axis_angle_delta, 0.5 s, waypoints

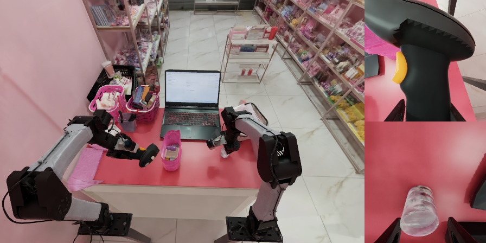R 347 -237 61, 2 0 -100, 97 23 2, 57. L 250 212 167, 4 -58 -82, -95 24 -21, 51. Camera -96 -34 804, 64 3 -77, 3 -100 -2

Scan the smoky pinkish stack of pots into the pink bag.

right position: -0.6 -0.1 -1.1; rotation: -0.19 0.97 -0.16 1.9; gripper: 4.0
left rotation: 0.21 -0.98 0.01 0.1; gripper: 4.6
